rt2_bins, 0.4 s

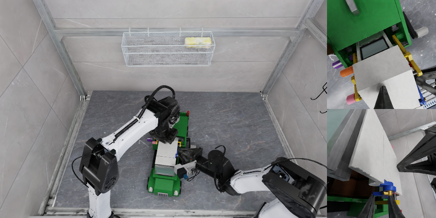R 269 -6 132, 59 77 -23, 41 -4 91, 21. L 307 54 166, 9 -15 -99, -52 -85 8, 0. Camera -111 65 899, 63 0 -78, 0 -100 0

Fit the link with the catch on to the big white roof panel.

0 134 126 142 134 110 121 255 127 129 127 128 129 128 255
